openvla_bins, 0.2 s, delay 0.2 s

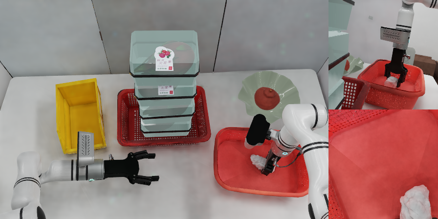R 330 177 982, 1 50 87, 44 -78 44, 41. L -34 166 881, 97 1 26, 16 75 -64, 62. Camera 967, -1 -50 -87

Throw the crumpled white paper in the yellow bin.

127 125 121 128 128 128 122 128 128 128 128 128 128 255
